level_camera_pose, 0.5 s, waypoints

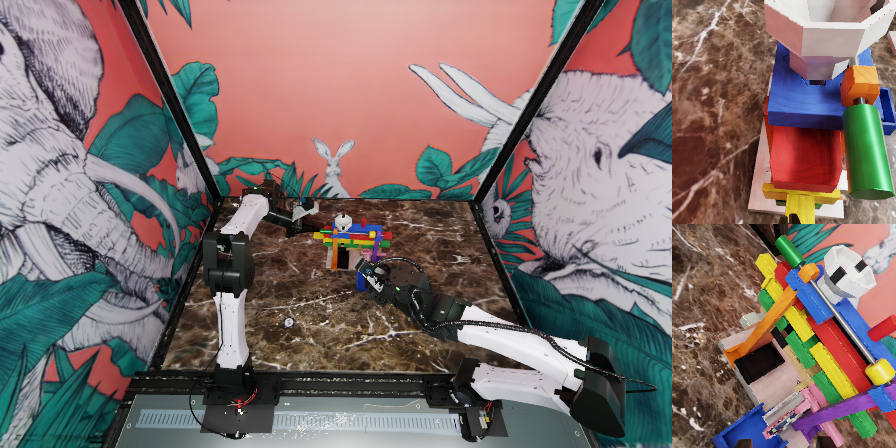R 100 655 382, -46 42 78, 60 -49 62, 30. L -62 709 571, 86 51 2, 2 0 -100, 0. Camera 874, 1 77 64, 100 -1 0
R525664346454542578560451562030 L485677393586551502502500400000

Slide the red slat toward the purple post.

R527676339461532586546426549029
